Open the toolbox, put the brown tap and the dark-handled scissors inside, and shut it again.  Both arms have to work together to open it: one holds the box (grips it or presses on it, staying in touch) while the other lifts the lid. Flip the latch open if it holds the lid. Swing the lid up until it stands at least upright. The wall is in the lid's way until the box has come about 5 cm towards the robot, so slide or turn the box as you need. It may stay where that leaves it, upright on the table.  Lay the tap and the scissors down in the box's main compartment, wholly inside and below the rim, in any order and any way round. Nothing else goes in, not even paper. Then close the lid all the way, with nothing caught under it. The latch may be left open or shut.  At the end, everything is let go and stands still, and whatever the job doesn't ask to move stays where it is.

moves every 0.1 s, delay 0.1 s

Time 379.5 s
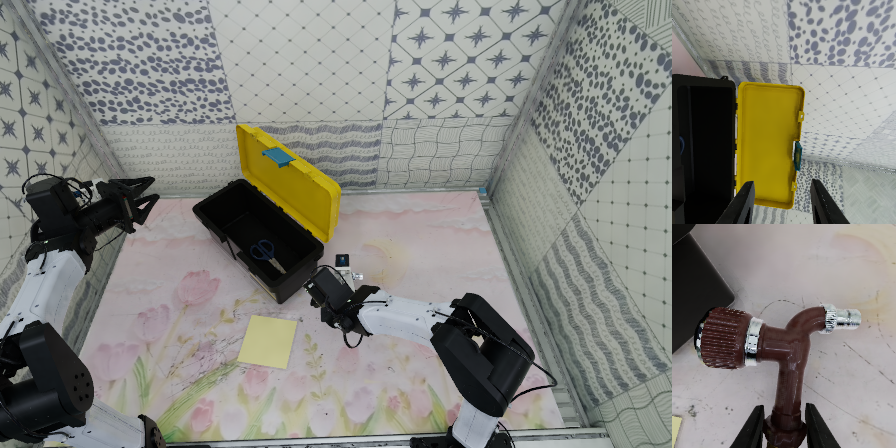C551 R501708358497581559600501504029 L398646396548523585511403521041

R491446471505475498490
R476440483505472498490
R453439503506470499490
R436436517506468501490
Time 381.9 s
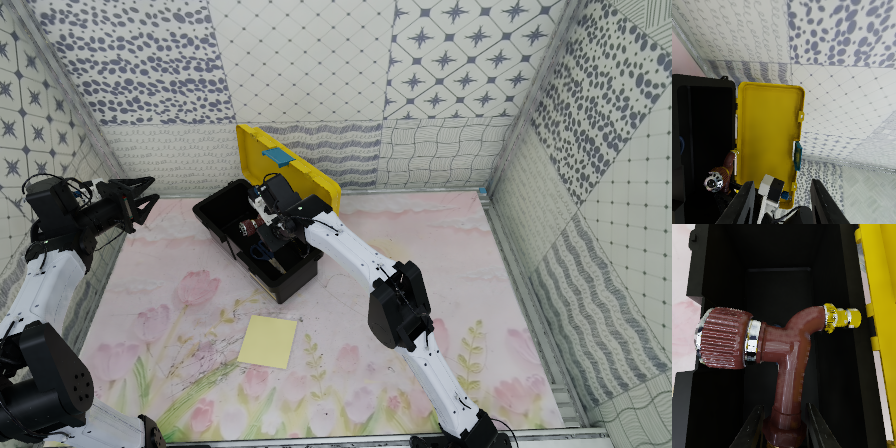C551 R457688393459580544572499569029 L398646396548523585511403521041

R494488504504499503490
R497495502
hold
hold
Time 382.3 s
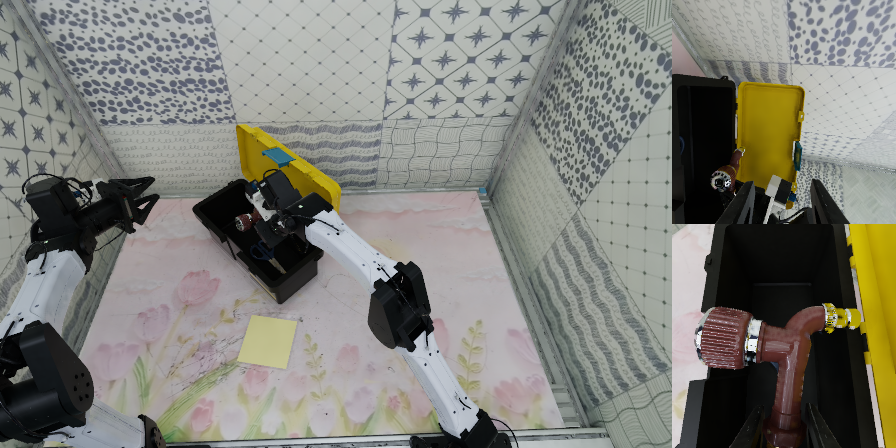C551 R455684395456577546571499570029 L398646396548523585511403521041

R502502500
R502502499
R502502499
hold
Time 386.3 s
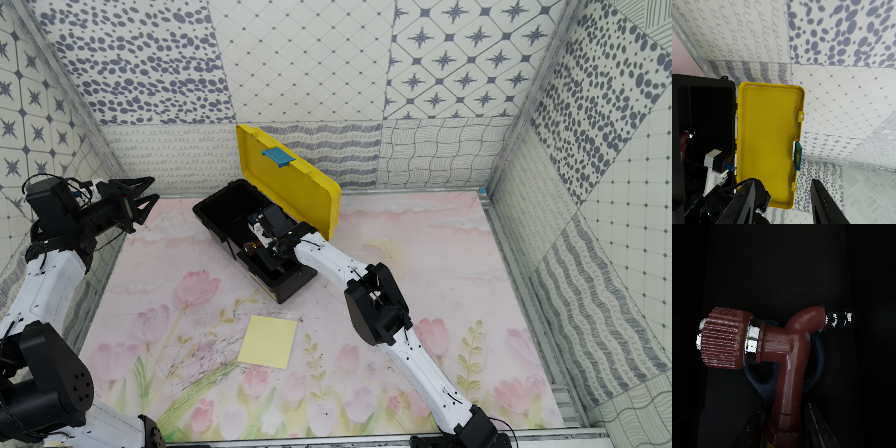C551 R451719399461583541571500570029 L398646396548523585511403521041

R501503498499500500514
hold
hold
hold
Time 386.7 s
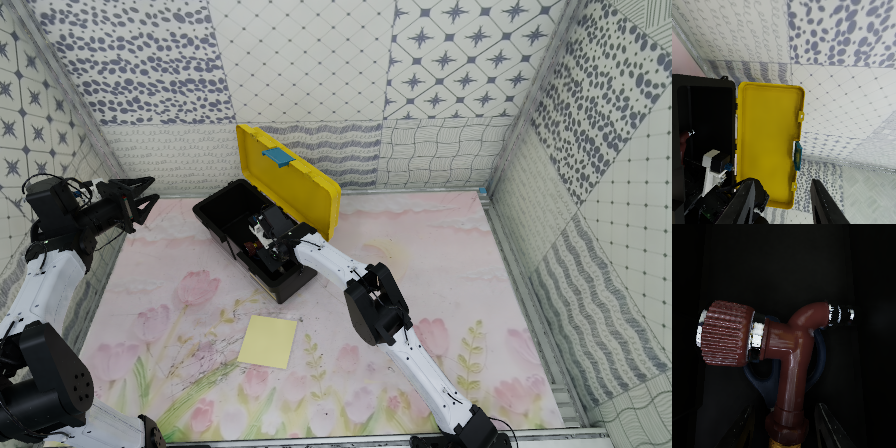C551 R451720399461583540571500570043 L398646396548523585511403521041

R499483500502500502500
R499468501504500503500
R501449499505500504500
R502428499507500506500
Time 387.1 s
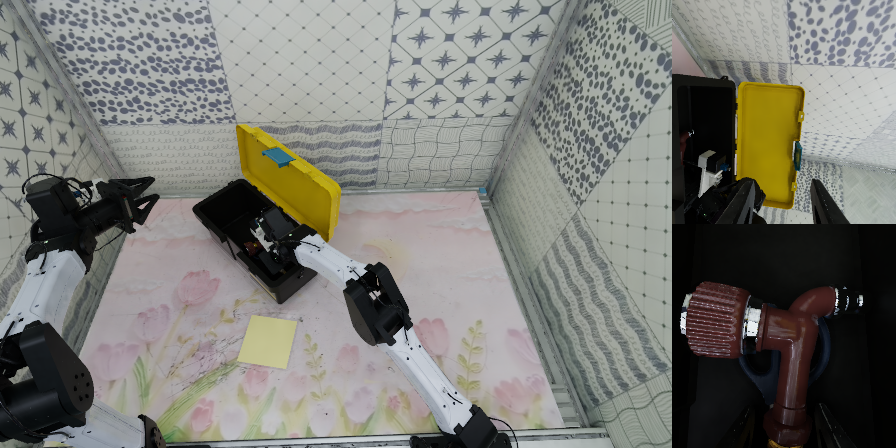C551 R452722398463585538571500570043 L398646396548523585511403521041

R504415497508500507500
R505415495507500507500
R506426493506500505500
R506438492504500504500
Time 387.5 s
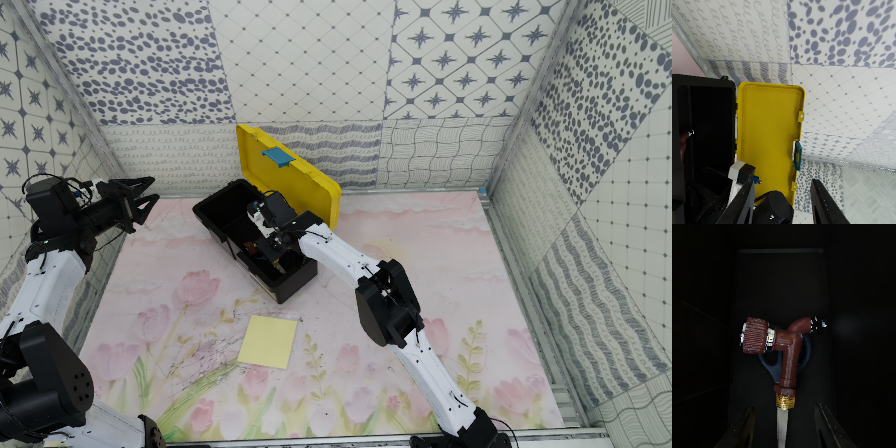C551 R453705397459581543571499570043 L398646396548523585511403521041

R507442492505501505500 L502499502
R508437493508502507500 L505499504499500501500
R509442489508503507500 L518496509498501502500
R510450487507503507500 L529494515497502502500
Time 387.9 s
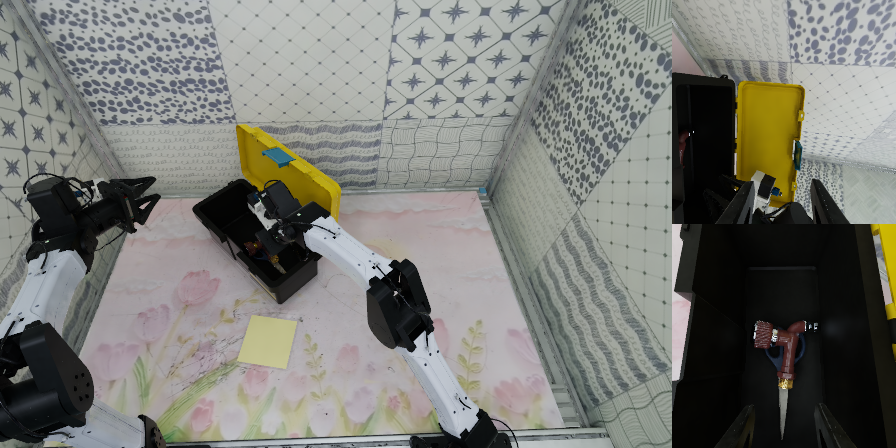C551 R456691394457579544572500570043 L400645396549524584511403521041

R511459486507504506500 L546493520497505503500
R512465484507505506500 L557496522495507503500
R516460478508506506500 L565499524494509504500
R518451474510507508500 L569501524493509504500
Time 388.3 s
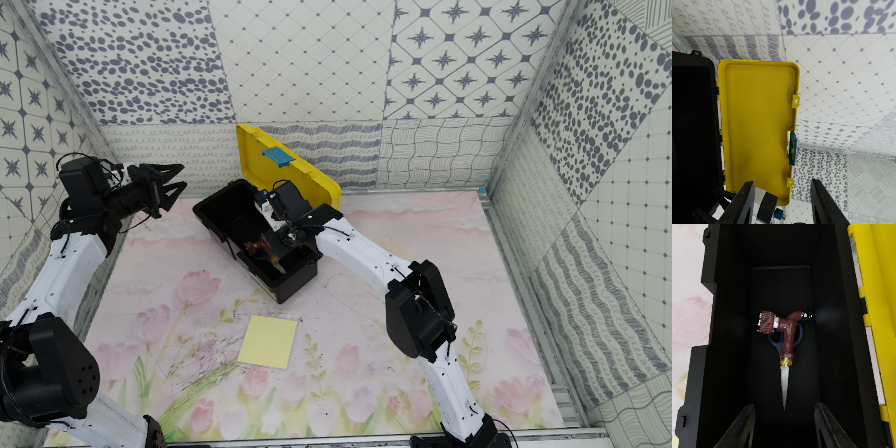C551 R462686387457578546573500568043 L417642402556526579515403521041

R523445468511508509500 L569505525494509505500
R527446464511509510500 L568509525494508505500
R531455458510510509500 L564512518495508504500
R533464456508511507500 L561515510495508504500
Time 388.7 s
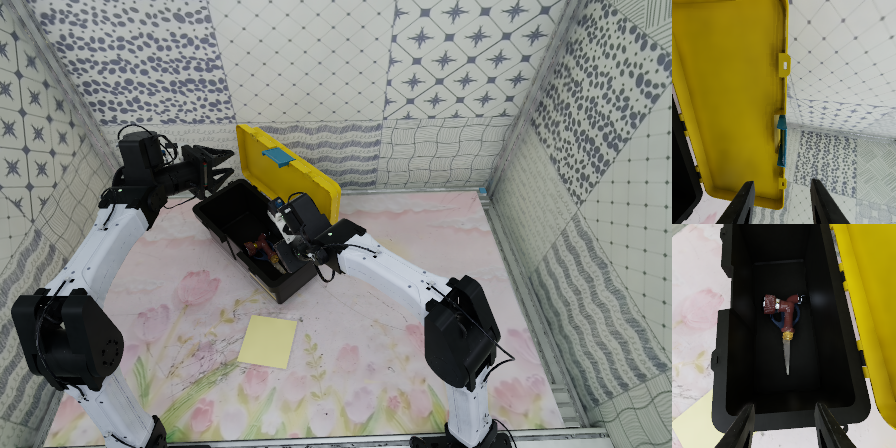C551 R471677374457575551577500564043 L443640411566530569521405521041

R535472453507512506500 L537512504496504503500
R537475453506513506500 L515507503498501502500
R532491453504510503500 L498504503
R525504455502507500500 L493502505500497501500
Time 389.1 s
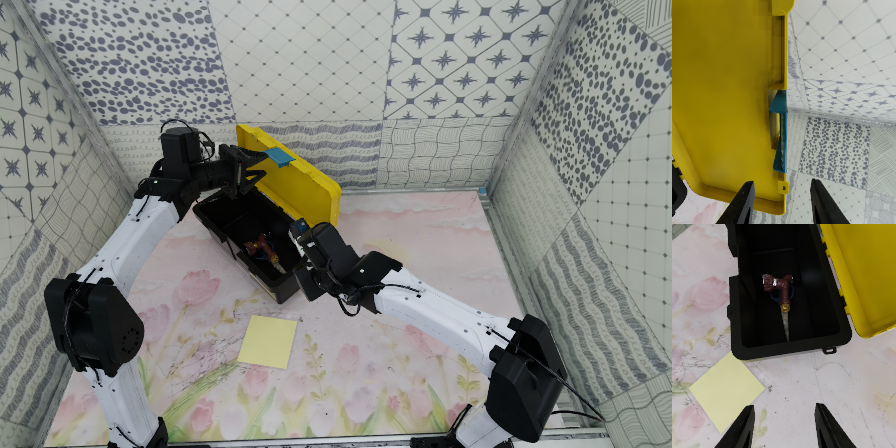C551 R483673356460572556581500558043 L458643411571534562524406523041

R514506473501505499500 L493501504
R508502490501504500500 L494501504
R504493502503504501500 L495501503
R503491503503504502500 L497501502
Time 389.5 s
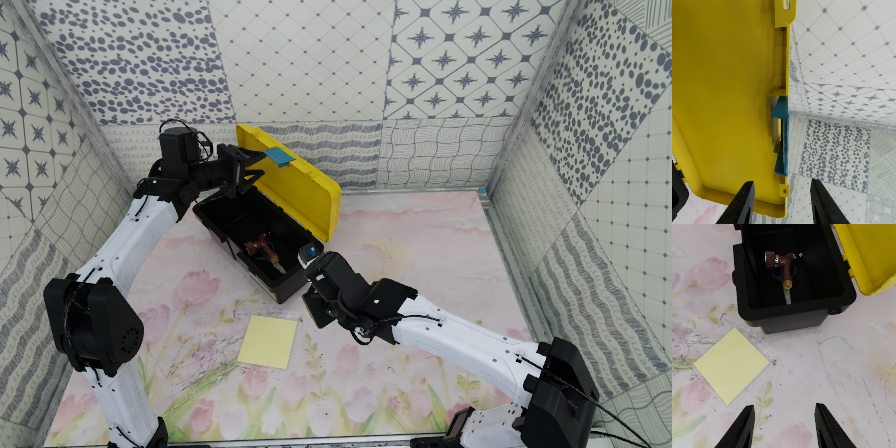C551 R487676346462574556582500557043 L456644412569534564525406523041

R503491503503503502500
R504491504503503502500
R503491503503502501500
R501492502503502501500
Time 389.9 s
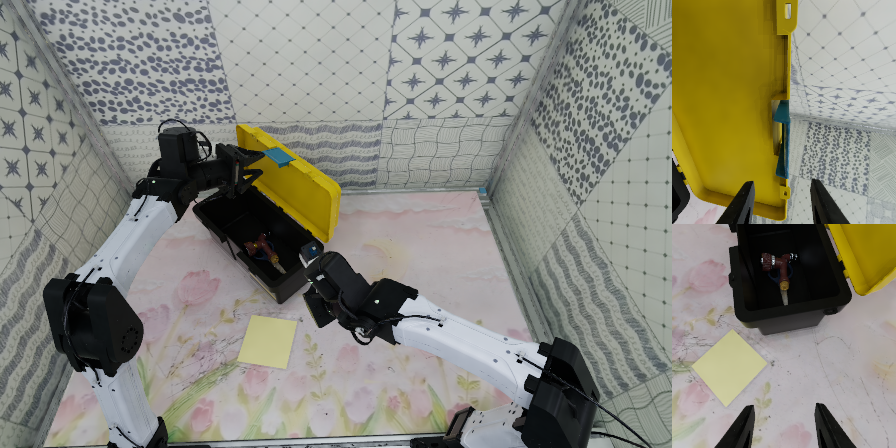C551 R488675346463573557583499555043 L455644412569534564525406524041

R500495501
R499497501
R499498501
R498498500
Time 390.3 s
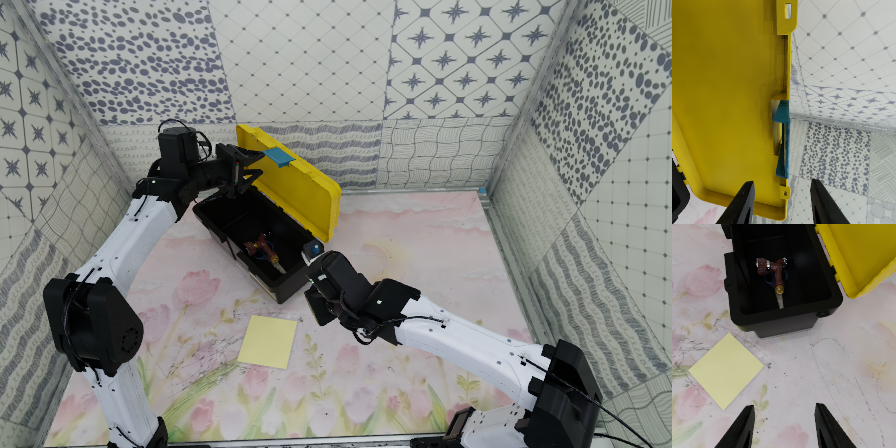C551 R488674347464572559584498553043 L455644412569534564525406524041

R498498500
R498498500
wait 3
L503504511501499499500
L506507522502497498500
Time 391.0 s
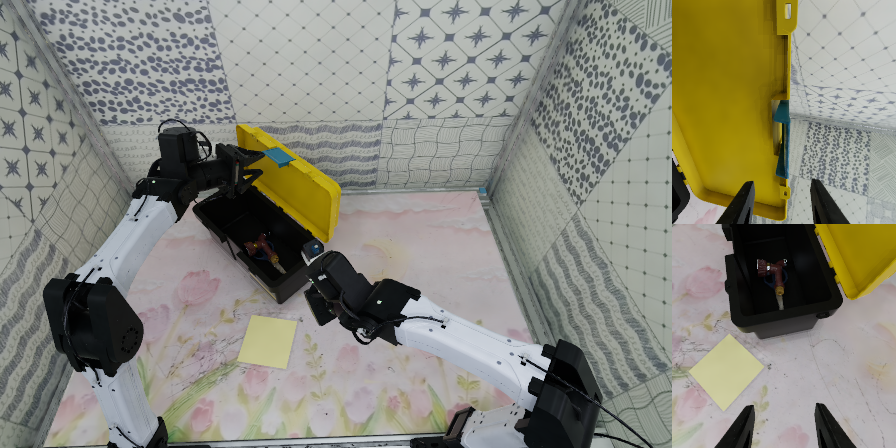C551 R488674347464572559585498553043 L456644413569534564525406524041

L513510528502497498500
L517509527502497498500
L520500515502500498500
L520493504503501497500
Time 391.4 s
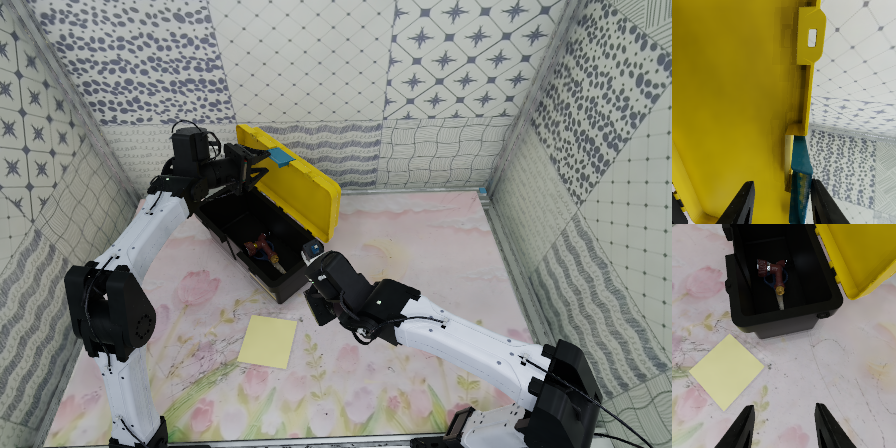C551 R488674347464572559585498553043 L458650421567535566525406524041

L512488499503501497460
L505489499502499497460
L502493500501499498482
L500500498
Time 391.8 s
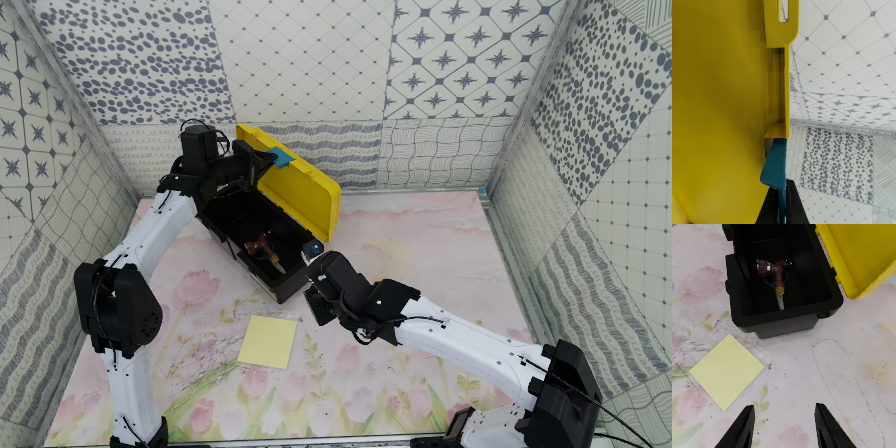C551 R488674347464572559585498553043 L462647422569531566524405520005

L500500498
L500500498
L500500498
L500500498
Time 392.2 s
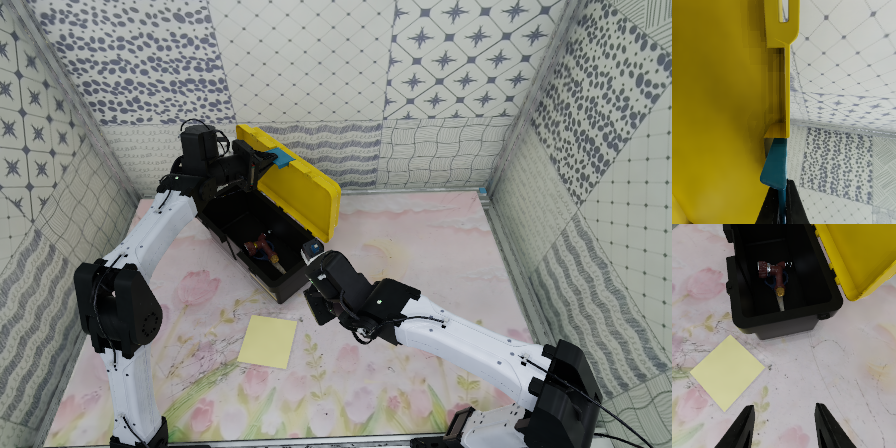C551 R488674347464572560585499553043 L462647422569531566524405520005

L500500498
L501500498
L501500498
L501500497
L500500497
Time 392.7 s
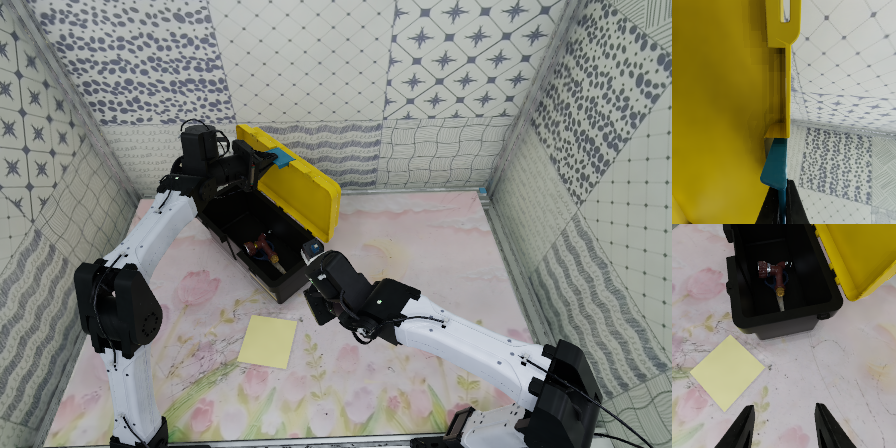C551 R488674347464572560585499553043 L462647422569531566523405520005

L500500498
L501500498
L501500498
L501500498
L500500498
L501500498
L500484494505501496496
L498467490512502492496
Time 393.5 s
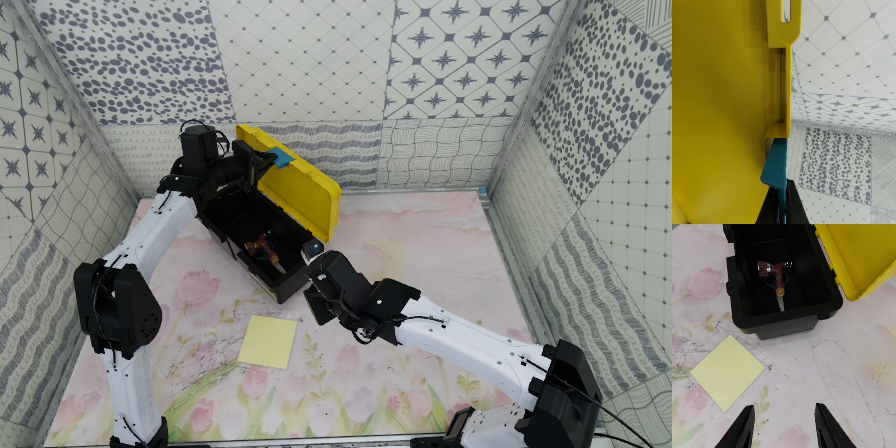C551 R488674347464572560585499553043 L462647422569531566523405520005

L493467485515502489496
L490467483518503487496
L485469478519504486496
L482472475518505486496
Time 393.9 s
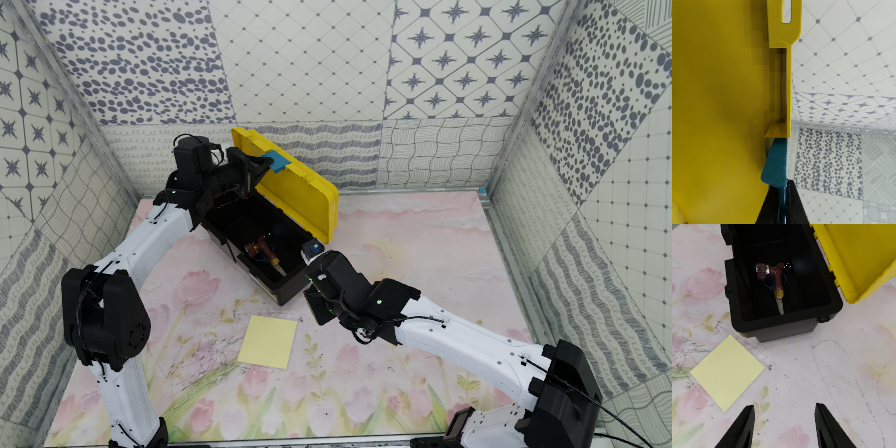C551 R488674347464572560585499553043 L460647418568524569518403516005

L477474469519506486496
L475476464519508487496
L472487461516508489496
L469497460514508492496
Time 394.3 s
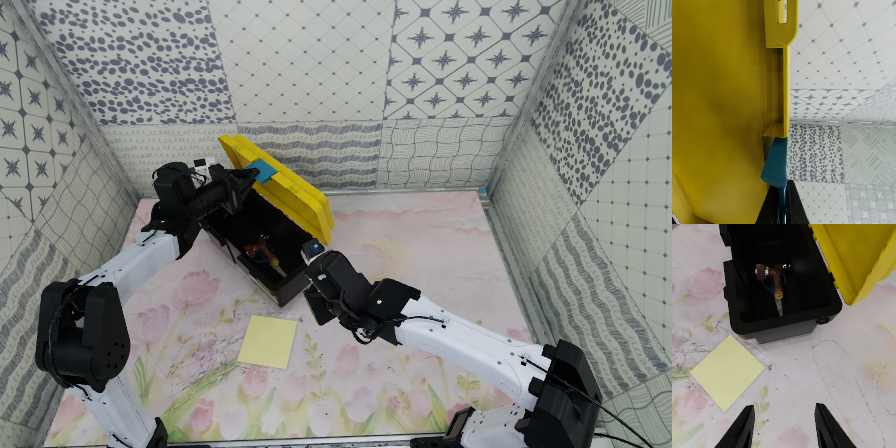C551 R488674347464572560585499553043 L453648410569510571508400506005

L469508461511508494496
L469517463510508495496
L470527467508508497496
L471536470506507498496
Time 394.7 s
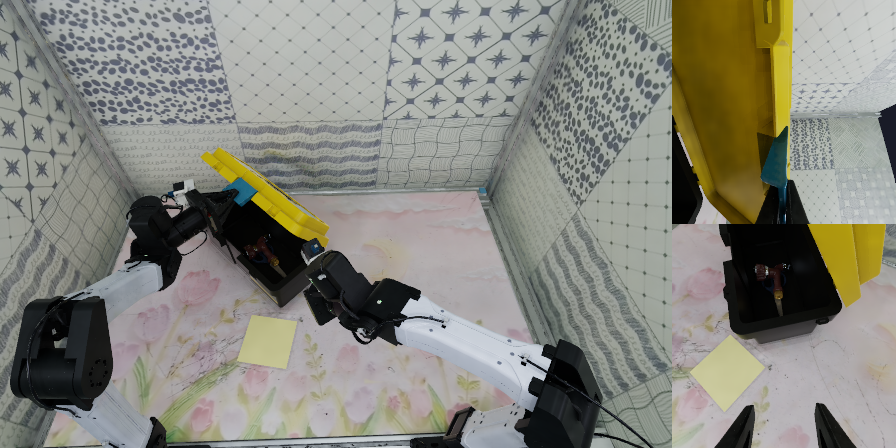C551 R488674347463572560585499553043 L440654397570499571500400498005

L473546474504506500496
L474555477502505500496
L478559483501504501496
L480562487499502501496
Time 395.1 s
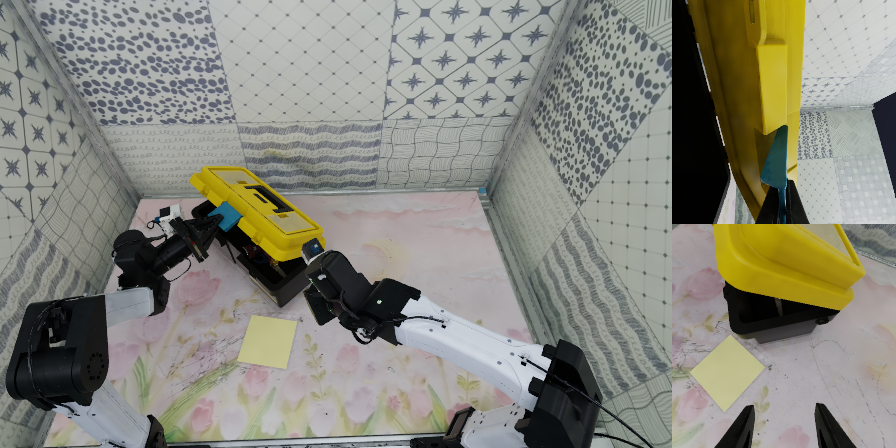C551 R488674347463572560585499553043 L431666388572495570497400495005

L486558491
L489553494
L492546497498500500496
L493541498
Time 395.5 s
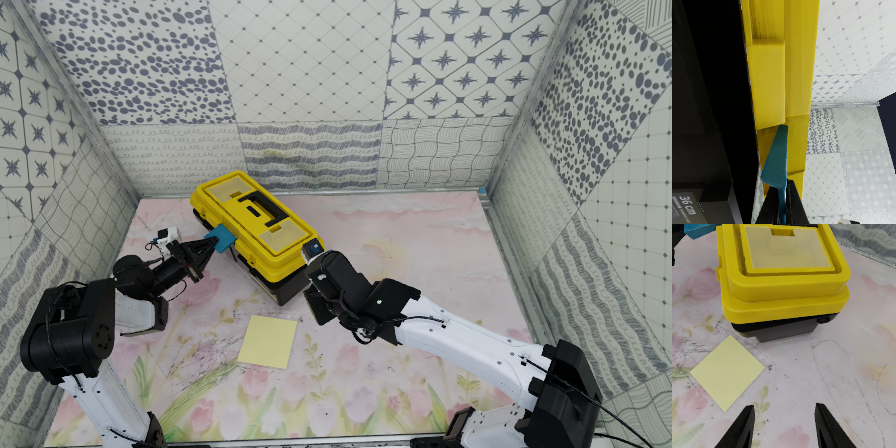C551 R488674347463572560585499553043 L426681384572495569498400496005

L495529500
L497519501
L497512502
L498511502
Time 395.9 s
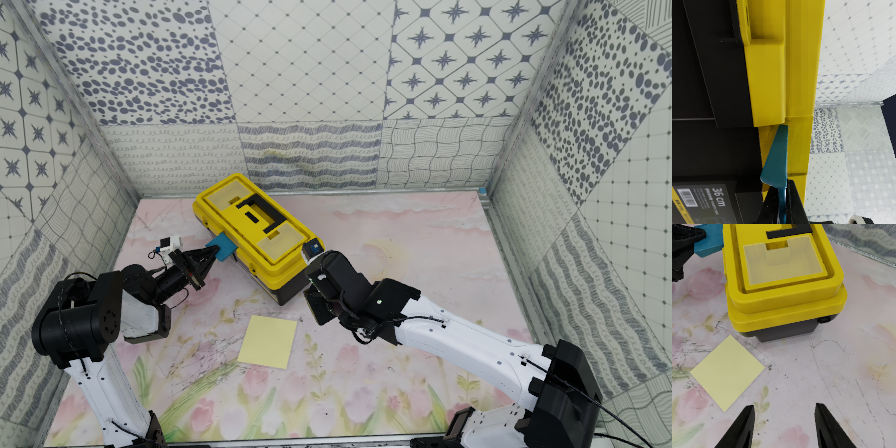C551 R488674347463572560585499553043 L425687384572496569498400496005

L497511502
L497511502
L498511502
L498510502
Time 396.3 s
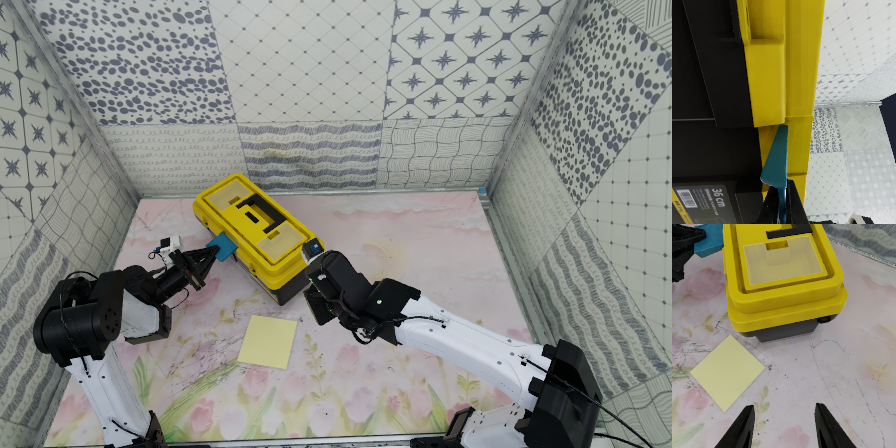C551 R488674347463572560585499553043 L425687384572494569497400495005

L499510502497499501496
L499509501497499501496
L499509501497499501496
L499509501497499501496
L499509501497500501496
L500508501497500501496
L500509500497500501496
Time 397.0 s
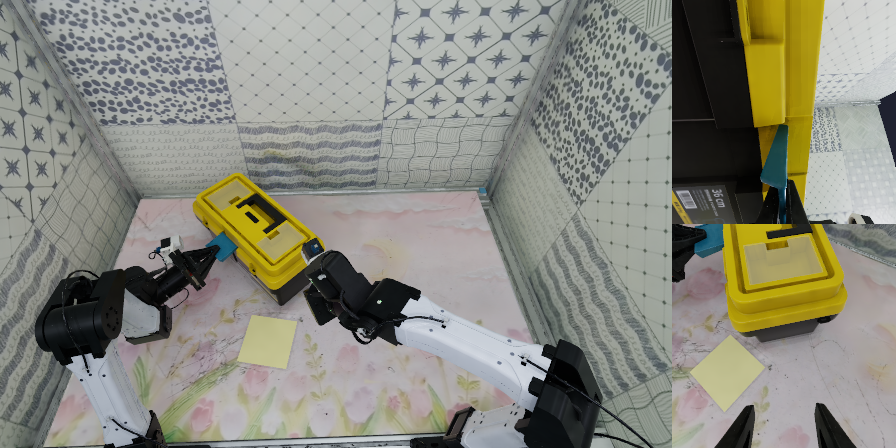C551 R488674347463572560585499553043 L425687384573494569497400495005

L500508500497499501496
L500508500497499501496
L500509500497499501496
L499509500497499501496
L499503500497499501531
L499497500497499501531
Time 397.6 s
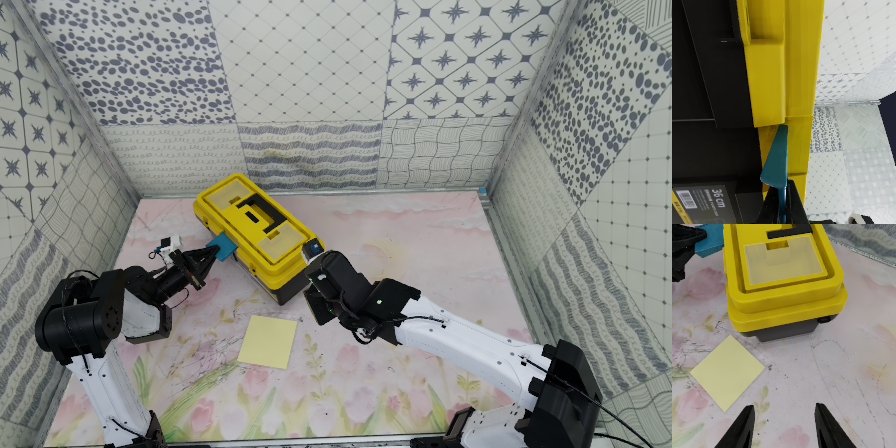C551 R488674347463572560585499553043 L425687384573494568497400495005

L499489493500501503522
L498475486508503506500
L490468480509503508500
L482466477509502511500
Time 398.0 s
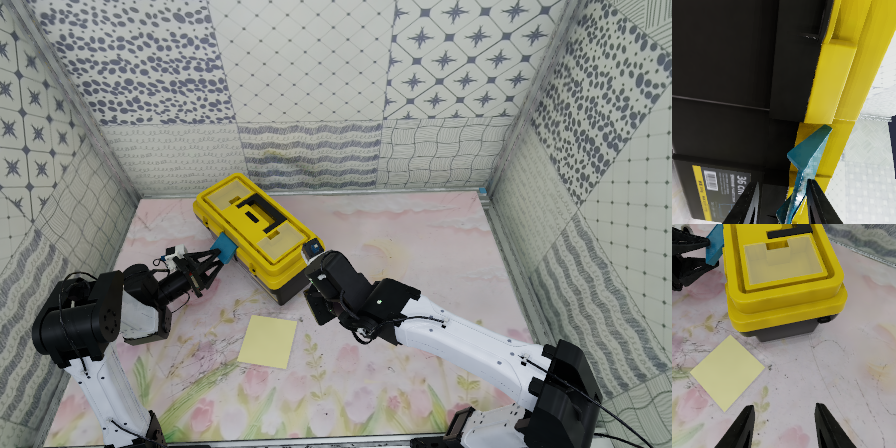C551 R488674347463572560585499553043 L425694382573505568495401512035

L479469478508502512500
L482475480506502512500
L487480483504503512500
L489482485504503511500
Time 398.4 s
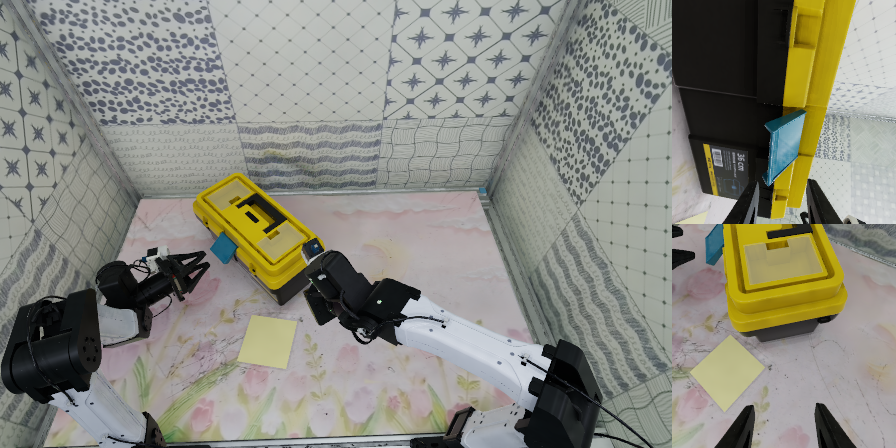C551 R488674347463572560585499553043 L418689377572512569502401516035

L490479487505503512500
L490475490506503512500
L489473491507503513500
L487473492507502513500
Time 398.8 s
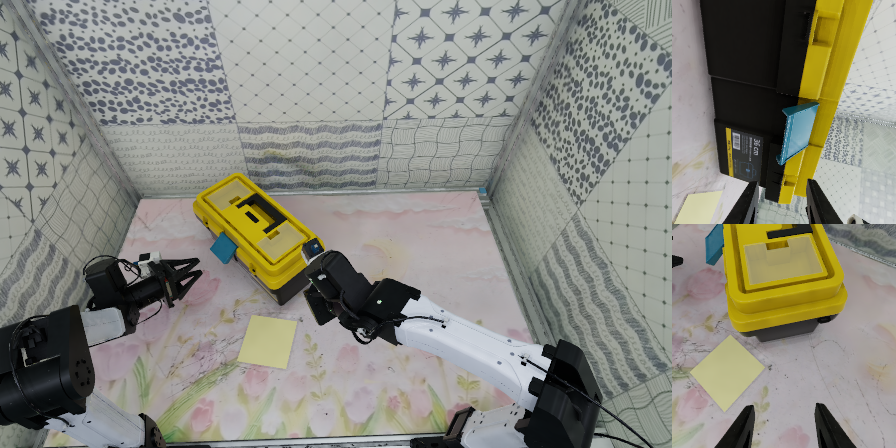C551 R488674347463572560585499553043 L415690373571523566508403525035

L490475495508502510500
L494477498510502508500
L498478501511502507500
L497476503513501507500
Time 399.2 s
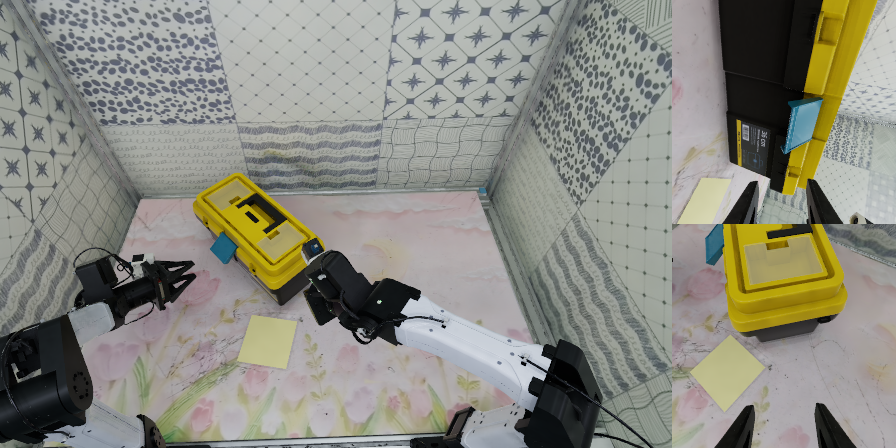C551 R488674347463572560585499553043 L412690370571530564512406530035

L496473506515501507500
L496471507516501507500
L496473507515500506500
L496480506512500505500
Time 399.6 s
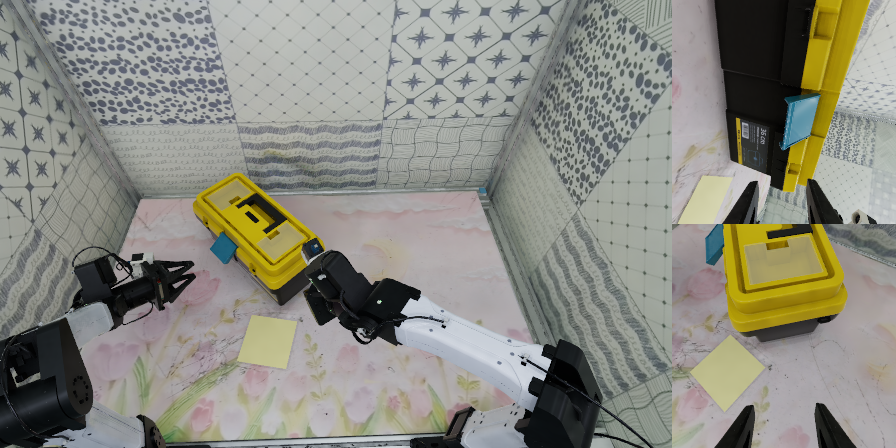C551 R488674347463572560584499553043 L412687370571529564515405527035

L498489504508500503500
L499496503504500501500
L500499502
hold
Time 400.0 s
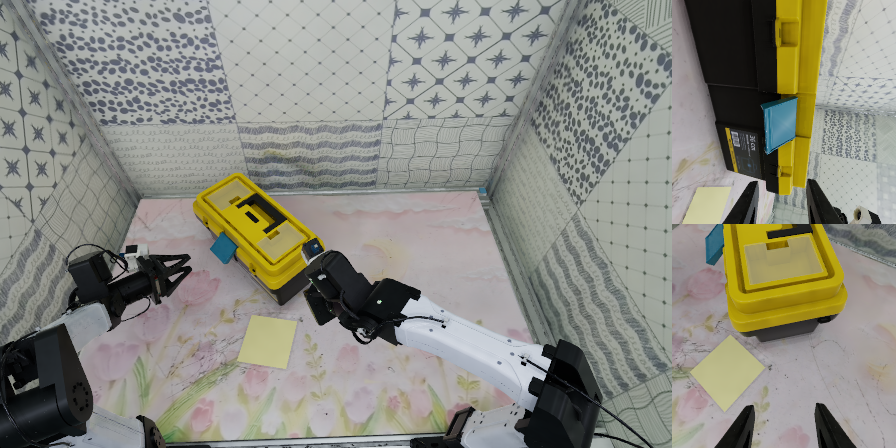C551 R488674347463572560584499553043 L412683371569526567519403518035

L501502499
L501503499
L501503498497500498500
L501503498497500498500
L501503498
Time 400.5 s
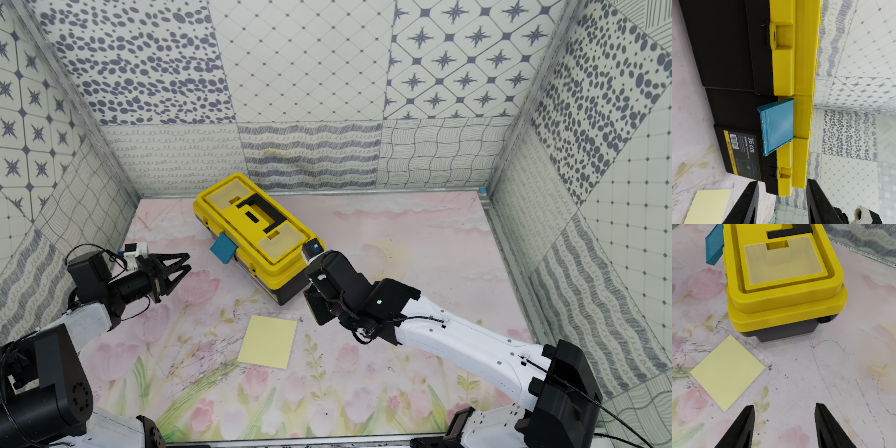C551 R488674347463572560584499553043 L411682372569526568520403517035

L501503498
L501503498
L501503499
L501503499
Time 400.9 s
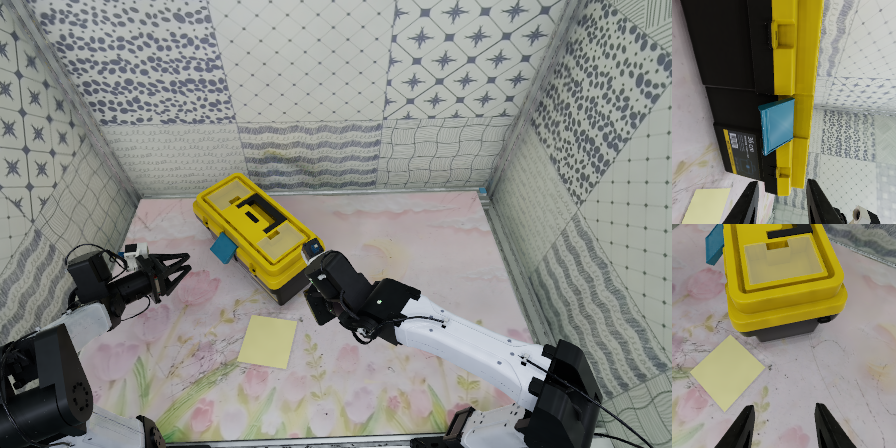C551 R488674347463572560584499553043 L411683371569526567519403518035

L500502499
L500502499
hold
hold
